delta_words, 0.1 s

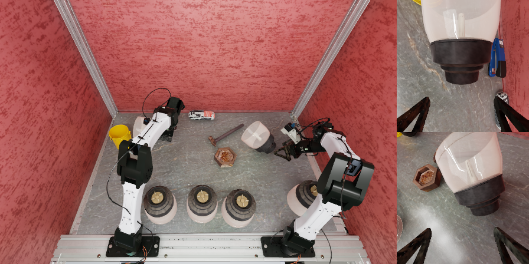R 404 758 507, -59 72 37, 70 23 68, 94. L -162 761 623, -29 86 43, 15 -40 90, 94. Camera 882, 1 78 62, 100 -1 0

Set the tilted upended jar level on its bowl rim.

R right 18 down 12 away 12 tipaway 11 ccw 8 tipright 7 open 1 L right 0 tipaway 0 open 1
